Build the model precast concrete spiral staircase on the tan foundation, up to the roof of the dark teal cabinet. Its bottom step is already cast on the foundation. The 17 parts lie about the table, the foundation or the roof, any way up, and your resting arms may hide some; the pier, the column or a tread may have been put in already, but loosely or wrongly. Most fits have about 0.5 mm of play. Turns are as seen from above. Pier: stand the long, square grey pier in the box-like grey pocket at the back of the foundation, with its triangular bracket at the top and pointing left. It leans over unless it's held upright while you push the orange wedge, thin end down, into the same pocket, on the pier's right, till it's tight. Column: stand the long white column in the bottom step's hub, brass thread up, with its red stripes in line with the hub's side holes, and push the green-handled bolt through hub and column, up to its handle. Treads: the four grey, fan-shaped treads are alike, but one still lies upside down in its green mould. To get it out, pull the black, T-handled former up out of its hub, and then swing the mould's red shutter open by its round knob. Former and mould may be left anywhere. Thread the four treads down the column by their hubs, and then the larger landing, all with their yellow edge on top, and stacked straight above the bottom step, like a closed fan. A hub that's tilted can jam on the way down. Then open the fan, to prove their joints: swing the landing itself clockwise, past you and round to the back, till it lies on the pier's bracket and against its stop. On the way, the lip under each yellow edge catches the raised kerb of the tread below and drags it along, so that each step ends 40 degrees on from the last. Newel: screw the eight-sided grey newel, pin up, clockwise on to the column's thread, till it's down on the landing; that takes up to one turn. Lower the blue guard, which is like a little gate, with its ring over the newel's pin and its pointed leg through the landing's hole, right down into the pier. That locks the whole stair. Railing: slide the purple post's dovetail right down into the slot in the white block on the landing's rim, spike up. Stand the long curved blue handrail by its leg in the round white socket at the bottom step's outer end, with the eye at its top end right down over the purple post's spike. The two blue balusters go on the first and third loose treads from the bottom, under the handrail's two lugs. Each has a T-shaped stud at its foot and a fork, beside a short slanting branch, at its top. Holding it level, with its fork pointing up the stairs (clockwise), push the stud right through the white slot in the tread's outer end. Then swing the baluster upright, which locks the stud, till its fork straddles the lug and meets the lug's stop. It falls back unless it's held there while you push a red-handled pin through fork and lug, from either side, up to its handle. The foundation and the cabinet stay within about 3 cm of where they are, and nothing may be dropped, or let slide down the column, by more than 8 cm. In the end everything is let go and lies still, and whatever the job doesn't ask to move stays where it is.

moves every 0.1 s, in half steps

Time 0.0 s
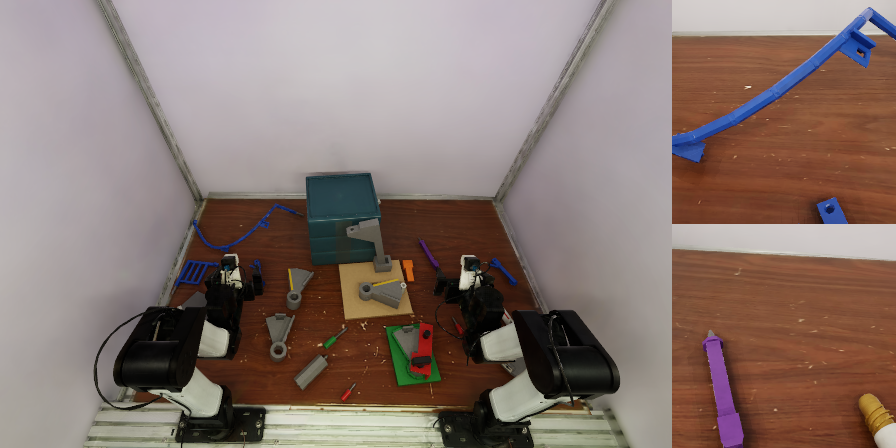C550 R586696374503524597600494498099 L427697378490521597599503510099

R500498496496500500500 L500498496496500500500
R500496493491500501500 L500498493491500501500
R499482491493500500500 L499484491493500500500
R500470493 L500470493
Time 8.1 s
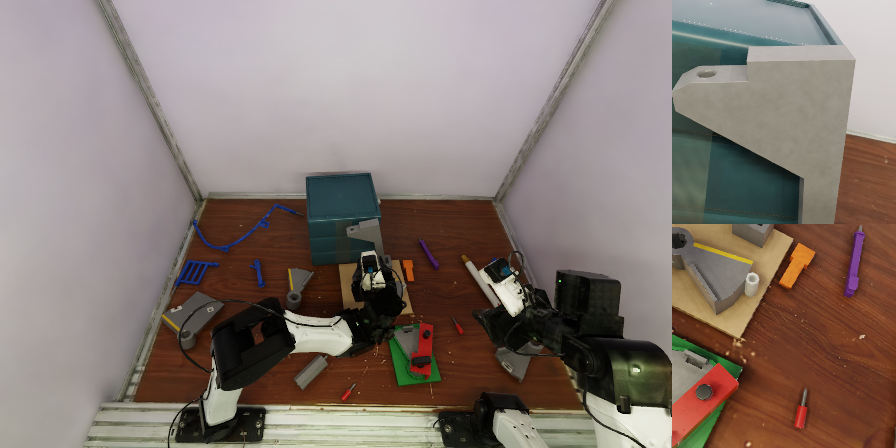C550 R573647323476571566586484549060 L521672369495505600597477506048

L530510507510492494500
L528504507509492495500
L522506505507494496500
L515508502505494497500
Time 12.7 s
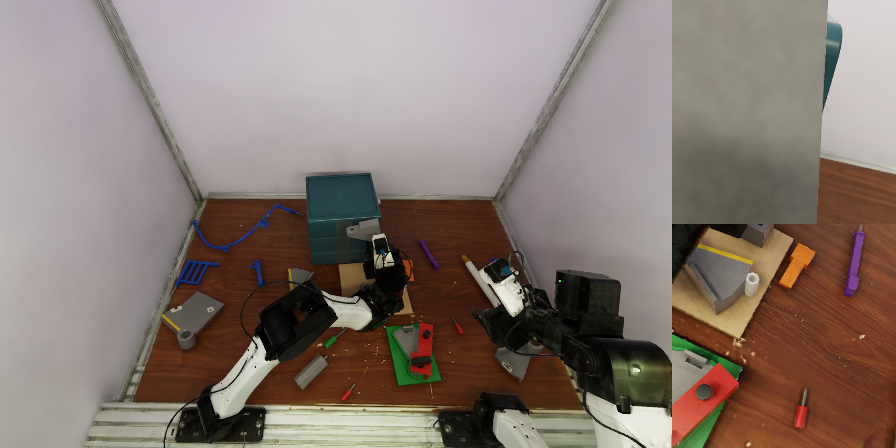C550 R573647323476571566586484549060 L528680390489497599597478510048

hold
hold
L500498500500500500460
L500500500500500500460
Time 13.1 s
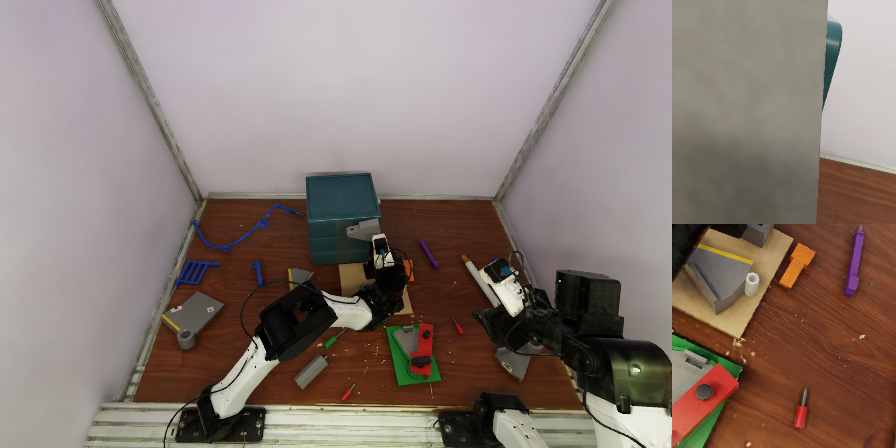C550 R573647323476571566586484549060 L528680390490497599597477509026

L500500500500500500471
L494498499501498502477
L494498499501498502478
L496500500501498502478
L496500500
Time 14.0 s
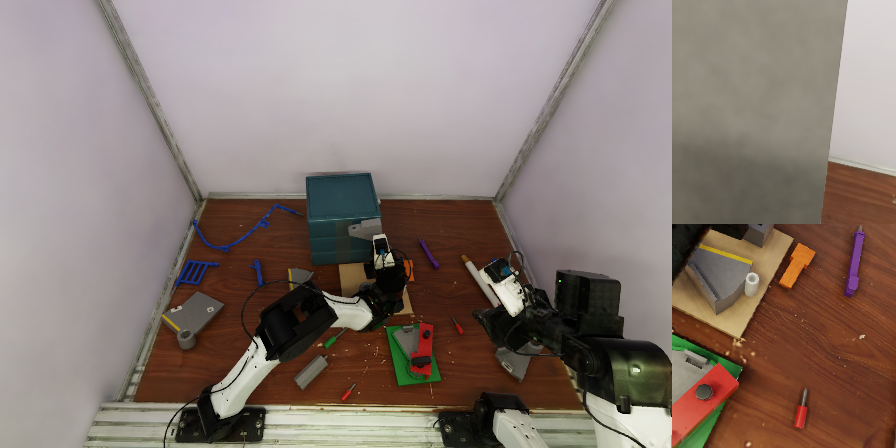C550 R573647323476571566586484549060 L529680390491497600597476508023

L496500500
L496500500
L496500500
L496500500
hold
L497500499
hold
hold
L496500500
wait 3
L507500500496498512490
L517502501496498524490
L517502501495498522490
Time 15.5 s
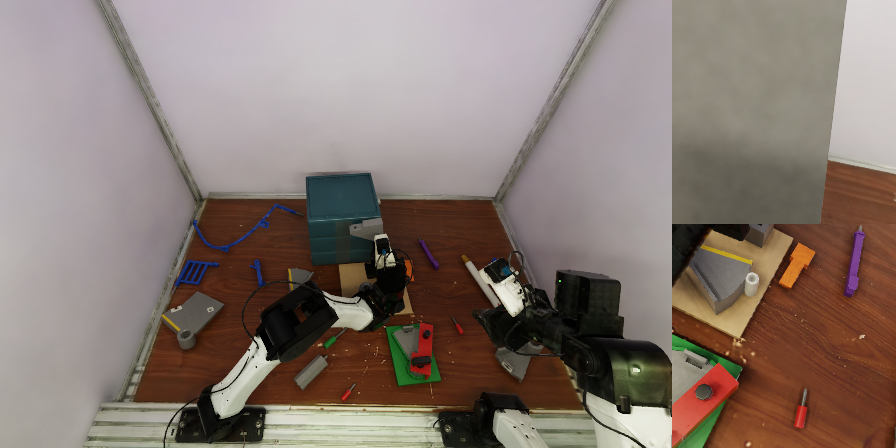C550 R573647323476571566586484549060 L530680390491496600598480508023

L520502502494498525490
L520502502493498523490
L523502503493498523490
L523502503494498520490
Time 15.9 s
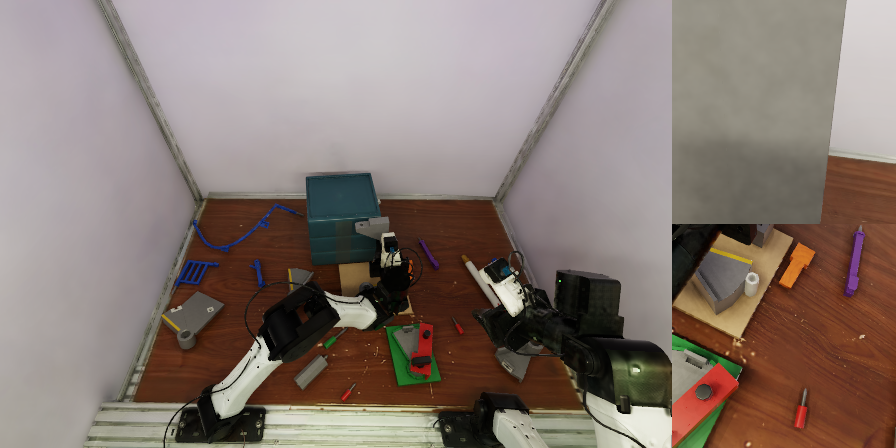C550 R573647323476571566586484549060 L532679391491497600599489508023

L523502503494500518490
L523500503497500514490
L522500501497500511490
L519500500498500508490
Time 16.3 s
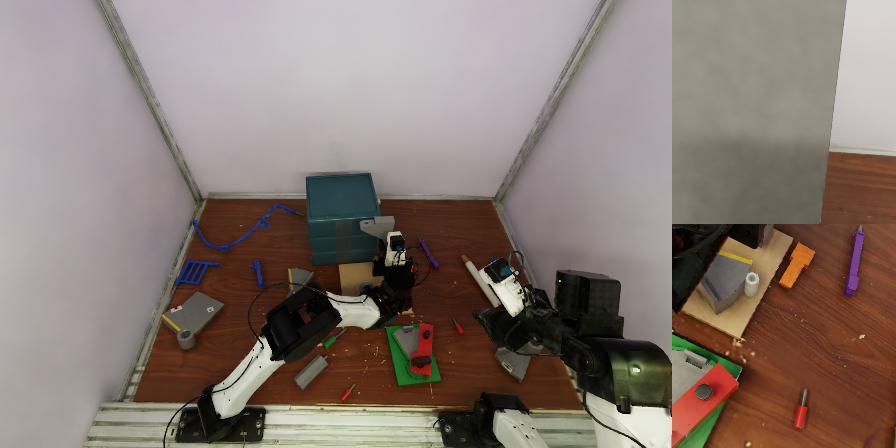C550 R573647323476571566586484549060 L534679391491497600599495509023

L514500501
L513500502
L510500501
L510500501
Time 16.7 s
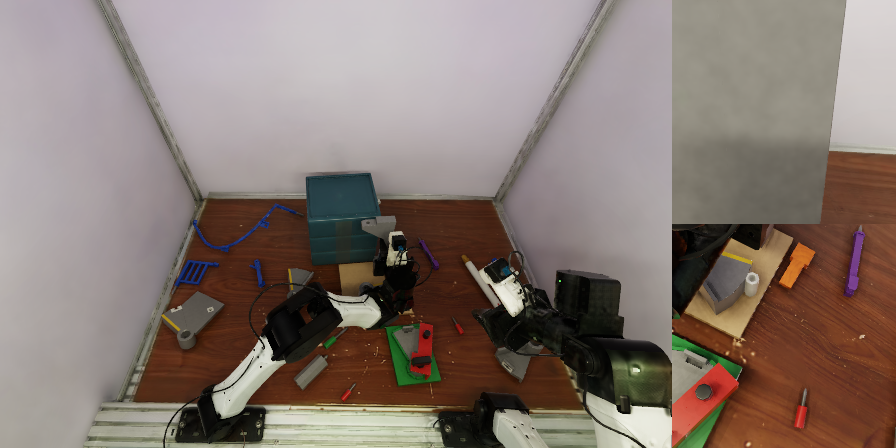C550 R573647323476571566586484549060 L535679391490497600599497510023

L510500501
L509500499
L506500499
L506500499
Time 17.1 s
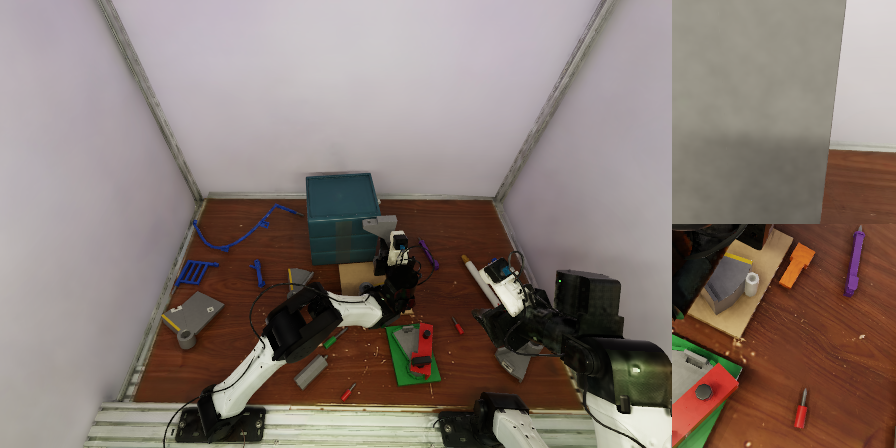C550 R573647323476571566586484549060 L535679391490498599599498510023

L506500499
L504500500
L506500499
L504500500
L504500500
hold
L503500498
hold
L500500500
L498502501
L497500499
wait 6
L497502499
hold
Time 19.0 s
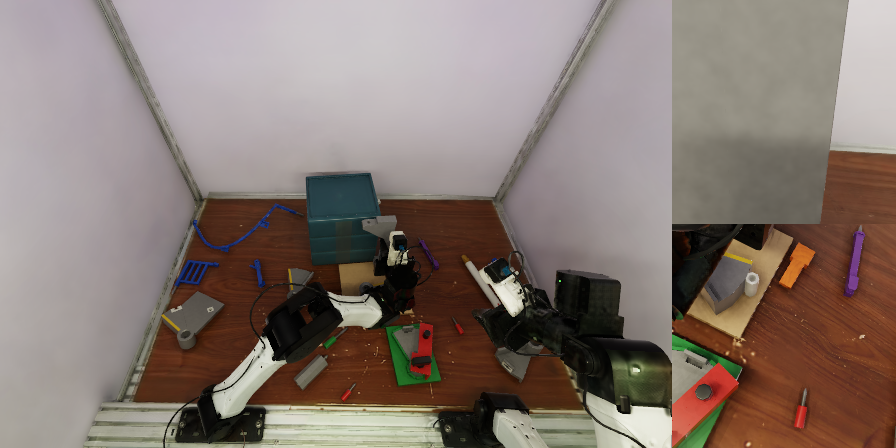C550 R573647323476571566586484549060 L535679391490498599599496510023

L500504500
L500506500
L500508500
L500508500
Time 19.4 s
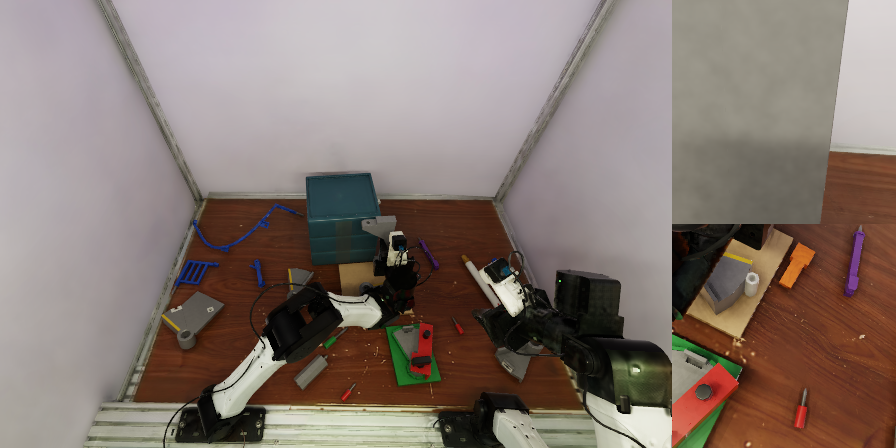C550 R573647323476571566586484549060 L535679391490497599599496510023

L500510500
L501512502
L501510502
L501510502
L501510502
L501510502
L501510502
L501510502
L503510501
L503510501
L503510501
L501510502
L501510502
L501510502
L501510502
L501508502
L503508501
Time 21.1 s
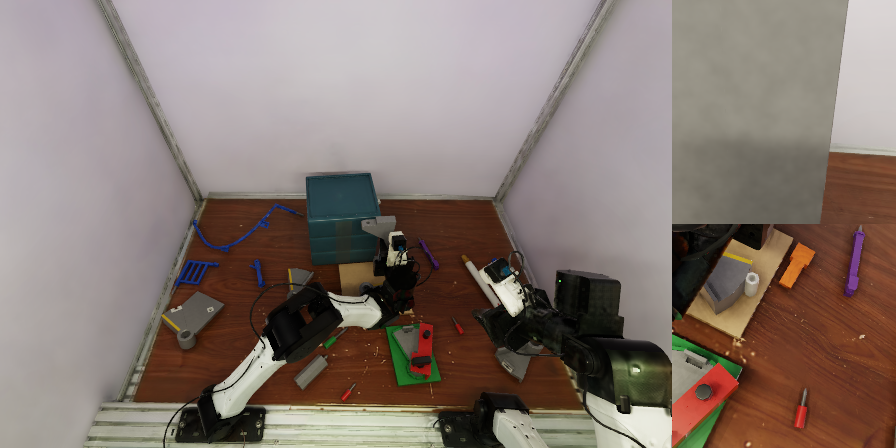C550 R573647323476571566586484549060 L535679391490497599599496510023

R500498512494510509538 L503508501
R500498523490520518538 L501508502
R500498538482530525520 L501508502
R502494548481536530500 L503508501
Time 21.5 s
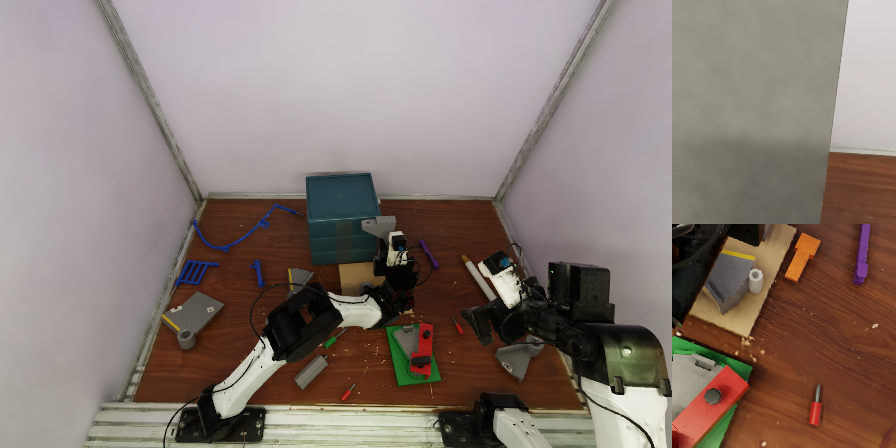C550 R573649326475575561590494543098 L535679391490497599599496510023

R500490554480542533500 L503508501
R501490558479544534500 L501508502
R498494558479546534500 L501508502
R498494558479546531500 L501508502
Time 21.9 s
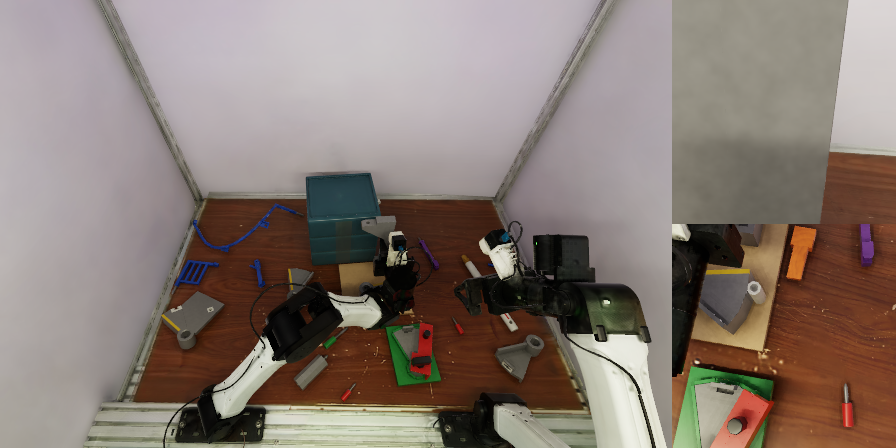C550 R572651335475580555596513525098 L535679391490497599599496510023

R497500556478546530500 L502508499
R497500556478548530500 L503508501
R497502556480548529500 L501508502
R495506557479548527500 L503508501
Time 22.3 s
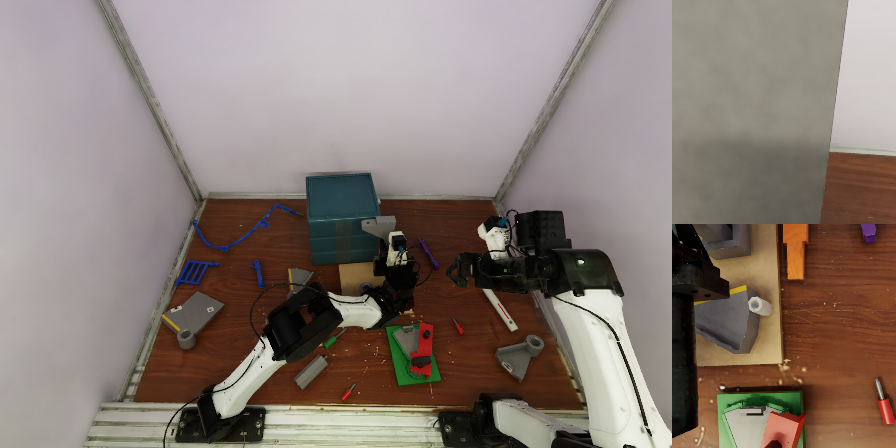C550 R571654343475584548596528501098 L535679391490497599599496510023

R493510558478548525500 L501508502
R494512560478550525500 L503508501
R494516560479550523500 L503508501
R495518557479552523500 L501508502
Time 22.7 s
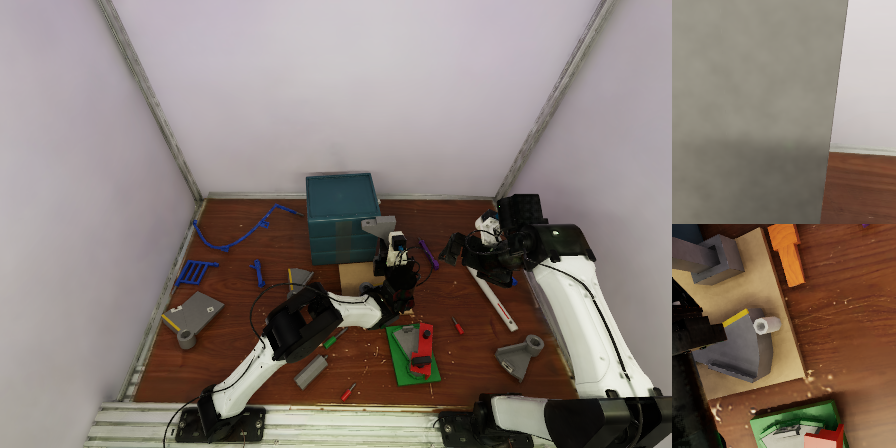C550 R570658352475588541590537475098 L535679391490497599599496510023

R492522556478552521500 L501508502
R492524556477552519500 L502508499
R491528557477552519500 L503508501
R492532556477552516500 L501508502
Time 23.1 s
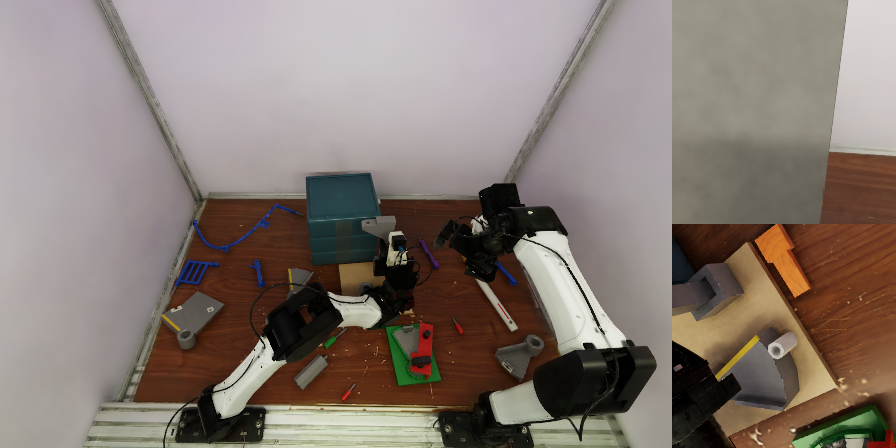C550 R567664360475591534577540451098 L535679391490497599599496510023

R493536554476554515500 L501508502
R490538553476554515500 L501508502
R490544553475554513500 L503508501
R491546550475554513500 L503508501
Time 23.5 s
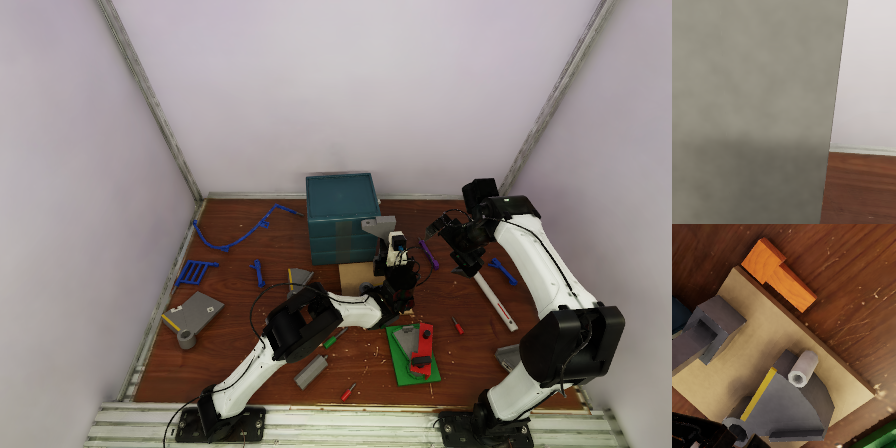C550 R564672368476593527560536429098 L535679391490497599599496510023

R492550547476556510500 L502508499
R491552546475556508500 L501508502
R489556544475556506500 L503508501
R488560542475556506500 L503508501
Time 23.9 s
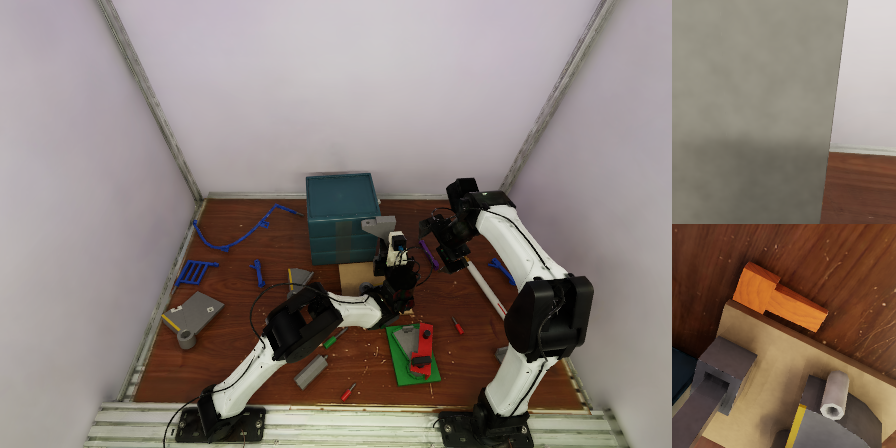C550 R562682376478595520539527412098 L535679391490497599599496510023

R491562536474554504500 L503508501
R493554530478548502500 L502508499
R497544525481542500500 L502508499
R499534517486534499500 L501508502
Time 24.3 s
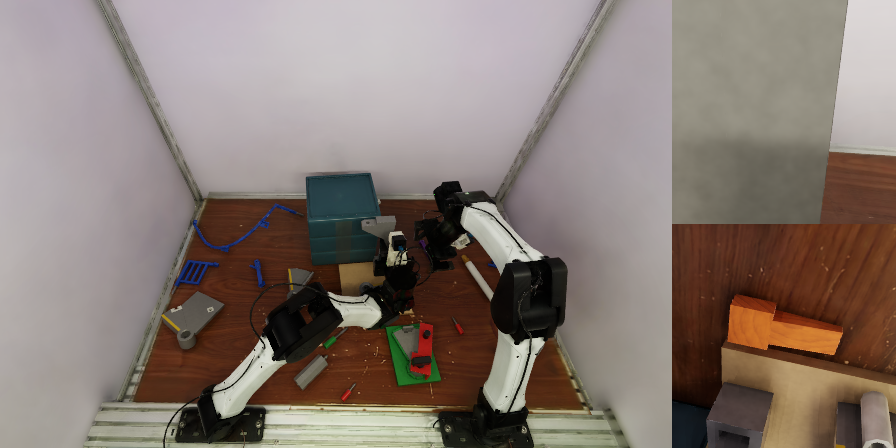C550 R559691381479597514519518403098 L535679391490497599599496510023

R500530512487528498500 L501508502
R501526509487524498500 L503508501
R501524506489518497500 L502508499
R501522506489516497500 L503508501
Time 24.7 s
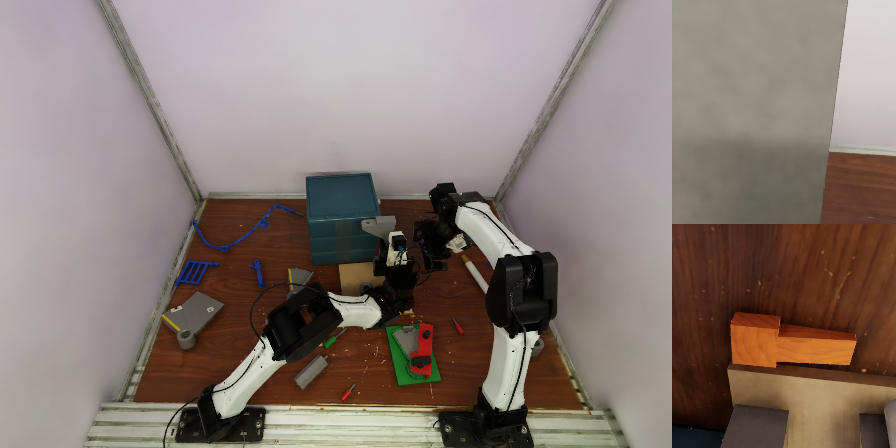C550 R558695383479597512509514401098 L535679391490497599599496510023

R503514501491512496500 L503508501
R503514501491510496500 L503508501
R503516498491508496500 L502508499
R503520498490508495500 L501508502
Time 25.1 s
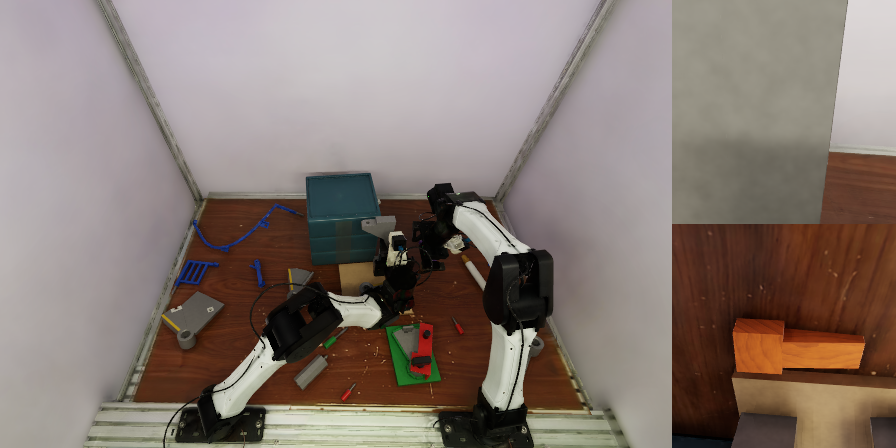C550 R558696384479597511505513401098 L535679391490497599599496510023

R505518497490506495500 L503508501
R505512497492506495500 L503508501
R507506496492504495500 L502508499
R506504494495504496500 L502508499
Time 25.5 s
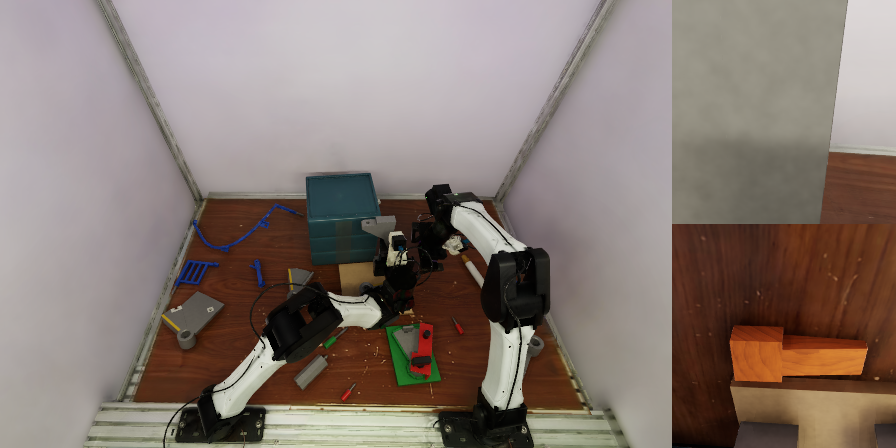C550 R557698384480597511503512401098 L535679391490497599599496510023

R507504493494502494500 L501508502
R506506491492502495500 L501508502
R506506491493502497500 L503508501
R504506491493502497500 L502508499
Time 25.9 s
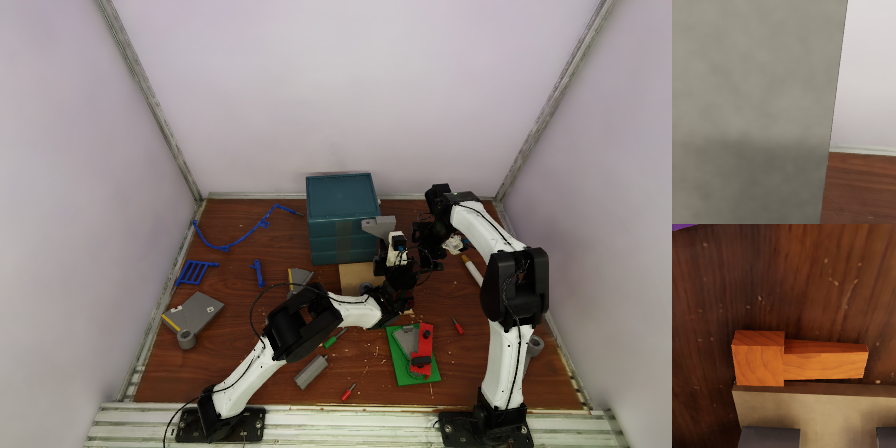C550 R558698384481598510503511401098 L535679391490497599599496510023

R504504491 L502508499
R503502493 L501508502
L503508501
L502508499
